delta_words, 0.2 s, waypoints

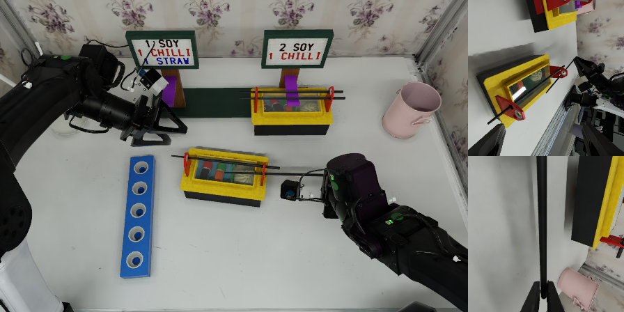R 204 622 297, 1 68 73, 3 -73 68, 6. L -128 551 361, 83 55 -7, 53 -82 -22, 80. Camera 717, 0 87 49, 100 0 0

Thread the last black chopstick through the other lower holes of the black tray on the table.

R left 27 up 1 away 3 tipaway 1 cw 3 close 6 L right 0 open 1
